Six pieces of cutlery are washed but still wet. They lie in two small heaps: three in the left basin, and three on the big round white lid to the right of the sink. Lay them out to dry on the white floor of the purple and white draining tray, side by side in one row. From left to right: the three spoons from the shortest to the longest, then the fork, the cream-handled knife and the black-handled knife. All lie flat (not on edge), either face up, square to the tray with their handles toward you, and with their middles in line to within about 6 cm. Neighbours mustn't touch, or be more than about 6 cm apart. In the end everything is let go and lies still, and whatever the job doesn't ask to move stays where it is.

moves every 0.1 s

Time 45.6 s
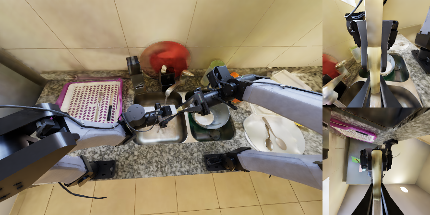C566 R519591286406523475530522407016 L523603291595507532529522407017

R498498501504500499490 L499489497504500496490
R498498501504499499490 L499489497504500495490
R499498500503499499490 L499489497504500496490
R499498500504499499490 L499489497504500496490
R499498501504499499490 L499489497504500495490
R499498501504499499490 L499489497504500495490
R499498501504499499490 L499489497504500495490
R499498501504499499490 L499489497504500495490
R498498501504499499490 L499489497504500495490
R499498501504499500526 L499489498504500496490
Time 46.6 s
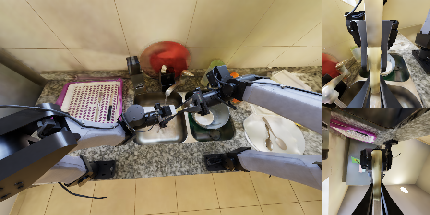C566 R518591286406524474531522407018 L522604291594507532530522407017

R499497501504500500526 L499489499503500496490
R500497502503500500521 L500489499503501496490
R500497502503500500500 L500489499503501496490
R500496501 L501488498503501496490
R500496502503500501500 L501489497503501496490
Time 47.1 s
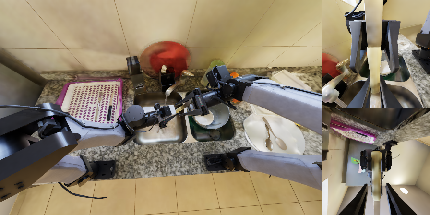C566 R518592286407525475531522408041 L522604291594507533530522407017

R511496505503500500500 L491489495503501496490
R522497508502500500500 L481489492502501496490
R541505510498504491500 L467491488498500499490
R557515507492507483500 L457485487494500501490
R570522496486510474500 L447483486487498504490
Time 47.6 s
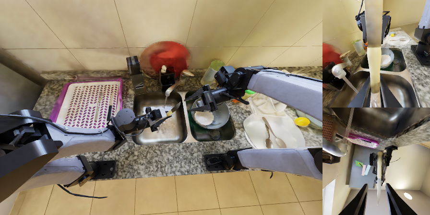C566 R530594292407533482525520405041 L510606288592513536533519408017

R576525489482512469500 L442494484477498510490
R580526484478515466500 L440511483468496515490
R582524481477517465500 L440527481460494519490
R583520478476520466500 L441538480455492521490
R584516476476522467500 L443537480453490521490
